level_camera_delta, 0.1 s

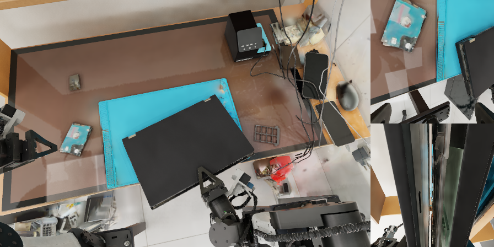R 49 696 90, -45 18 88, 9 98 -15, 38. L -367 584 125, 47 86 17, 85 -50 17, 93. Camera 750, 0 94 33, 100 0 0

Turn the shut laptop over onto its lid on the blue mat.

R499466516485480489462 L500500500500500500501
